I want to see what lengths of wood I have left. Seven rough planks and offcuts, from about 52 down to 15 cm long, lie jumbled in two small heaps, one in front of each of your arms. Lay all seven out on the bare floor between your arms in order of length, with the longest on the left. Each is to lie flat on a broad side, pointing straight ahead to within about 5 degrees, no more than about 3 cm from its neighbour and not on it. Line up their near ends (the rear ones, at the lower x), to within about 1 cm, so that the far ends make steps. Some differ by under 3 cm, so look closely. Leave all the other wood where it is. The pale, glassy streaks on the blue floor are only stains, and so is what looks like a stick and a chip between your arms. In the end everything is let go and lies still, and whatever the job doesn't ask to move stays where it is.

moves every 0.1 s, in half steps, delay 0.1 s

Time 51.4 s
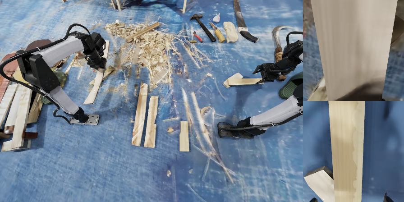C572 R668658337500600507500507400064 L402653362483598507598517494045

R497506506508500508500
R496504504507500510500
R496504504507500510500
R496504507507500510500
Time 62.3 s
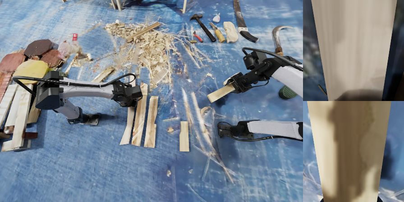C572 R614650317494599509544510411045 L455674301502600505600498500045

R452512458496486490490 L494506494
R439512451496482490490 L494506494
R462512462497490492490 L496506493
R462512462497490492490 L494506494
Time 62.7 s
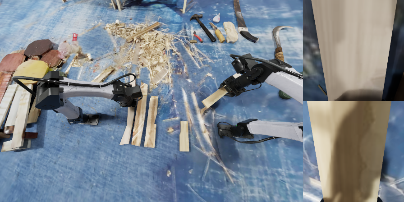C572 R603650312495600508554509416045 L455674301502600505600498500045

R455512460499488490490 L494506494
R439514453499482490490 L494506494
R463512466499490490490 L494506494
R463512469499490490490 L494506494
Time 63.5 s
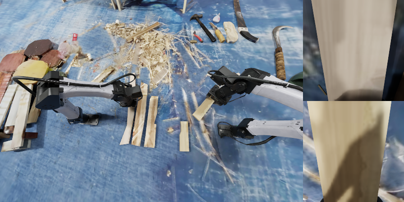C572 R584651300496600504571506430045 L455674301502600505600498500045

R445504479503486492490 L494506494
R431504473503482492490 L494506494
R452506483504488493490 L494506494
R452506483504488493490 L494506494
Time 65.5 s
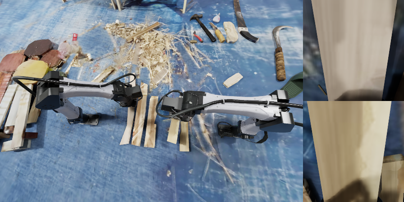C572 R531652277499600502596502473045 L455674301502600505600498500045

R441520475503482497490 L494506494
R425524470503482497490 L494506494
R432542466503482494490 L494506494
R438556466503484494490 L494506494
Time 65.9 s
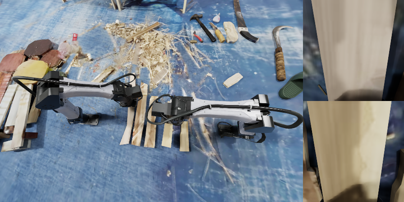C572 R520653273498600502598502481045 L455674301502600505600498500045

R462550476501488493490 L494506494
R490560484503492489490 L494506494
R507564490501494487490 L494506494
R513560493501496487490 L494506494
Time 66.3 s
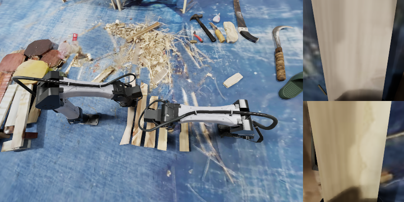C572 R514660269500600501599500485045 L455674301502600505600498500045

R513570493503496489490 L494506494
R511572494501496490490 L494506494
R511570494501496490490 L494506494
R514556494501496490490 L494506494
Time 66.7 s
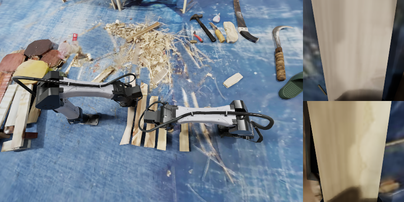C572 R514665269500600501599500486045 L455674301502600505600498500045

R513552496503496492490 L494506494
R510548496503496492490 L494506494
R510550496501496493490 L494506494
R511550494501496493490 L496506493
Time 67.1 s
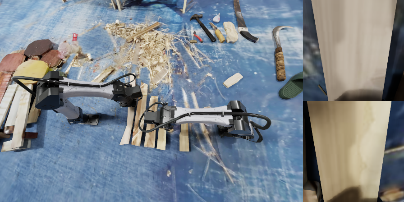C572 R513669269500600501599500486045 L455674301502600505600498500045

R510550496501496493490 L494506494
R507548496503496494490 L494506494
R507544496503496494490 L494506494
R513542496503496492490 L494506494
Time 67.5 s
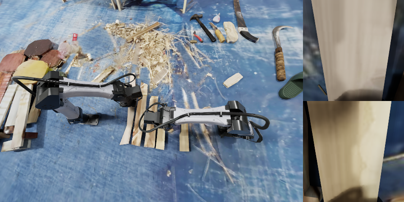C572 R512671269498600502599502486045 L455674301502600505600498500045

R514538494503496492490 L496506493
R514536494503496492490 L494506494
R516536496501496490490 L494506494
R516534496501496490490 L494506494
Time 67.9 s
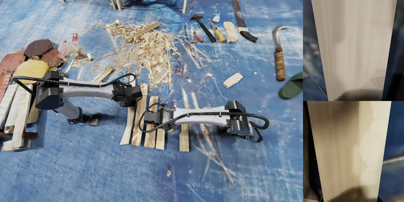C572 R511672269498600502599503486045 L455674301502600505600498500045

R513530496503496492490 L494506494
R508518497503498494490 L494506494
R501506501 L494506494
R501506501 L494506494
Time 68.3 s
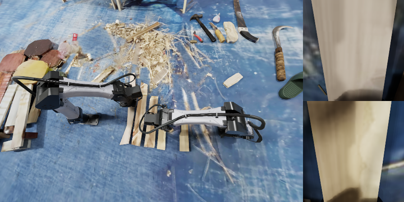C572 R513675268501600502599499487045 L455674301502600505600498500045

R501506501 L494506494
R501506501 L494506494
R501506501 L494506494
R501506501 L496506493
R501506501 L494506494
R501506501 L494506494
R501506501 L494506494
R501506501 L494506494
R503498503 L494504494496500501514
R501490504 L494500494496500501514
R503486508 L497500494496500501512
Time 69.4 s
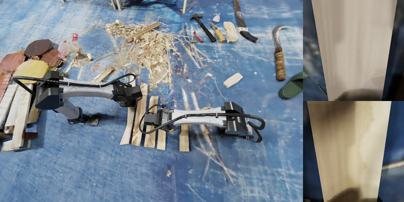C572 R513675268501600502599499487045 L455674301502600505600498500045

R499484513 L506492503
R499486513 L511480508503500497500
R497488511 L518468513506500494500
R497492511 L527446516506500492500
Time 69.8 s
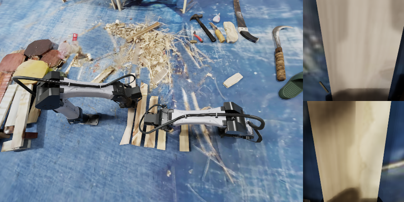C572 R513675268501600502599499487045 L454675299501600501600499499057

R497498511 L538422518507500487500
R497500511 L538400521508500486500
R500504511 L535384521507500484500
R501504510 L531396520507500484500
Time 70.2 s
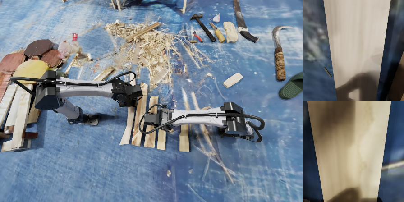C572 R513675268502600502599499487045 L455668299499600500600501499057

R503504511 L513404530507504487517
R503504511 L486408540507506493517
R503504511 L473404547506510494509
R503504511 L489416548507510490500
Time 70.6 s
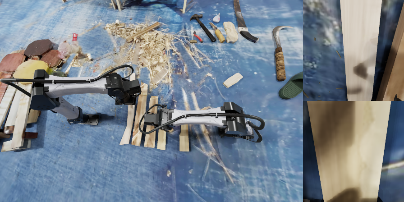C572 R513675268501600502599499487045 L453657300497600500600503498073

R503504511 L483430557507516487500
R503504511 L467442564507522490500
R503504508 L451442575506526492500
R503504508 L460450559508524492500
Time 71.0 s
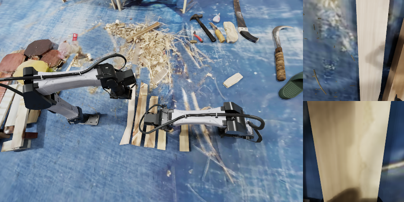C572 R513675268501600502599499488045 L447650307498600499600502494074

R503504506 L458458557507526493500
R503504506 L448466561507528496500
R503504506 L432470571506528497500
R501504504 L448472555506526497500
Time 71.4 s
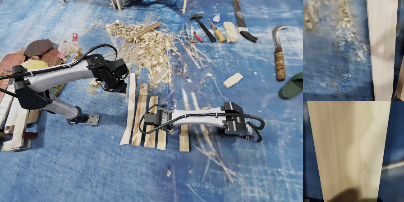C572 R513675268501600502599499488045 L442647314501600499599499486074

R501504504 L448472552506528497500
R501504504 L442474555506530497500
R503504506 L429474565507530499500
R501504504 L446474551507526499500
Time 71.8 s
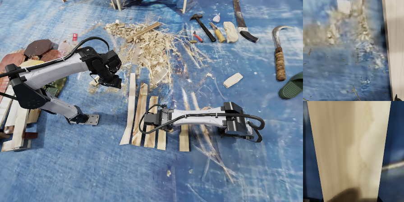C572 R513675268501600502599499488045 L433646323501600499597499477074

R501504504 L446476551507528499500
R501504504 L441478557506528500500
R501504504 L428476566506530500500
R501504504 L445476552507526499500
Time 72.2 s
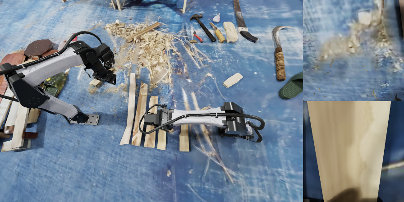C572 R513675268501600502599499488045 L423645332501600498594498467074

R503504506 L448478555507528499500
R501504504 L443478562508530500500
R501504504 L434480575508530500500
R501504504 L452480562508526500500
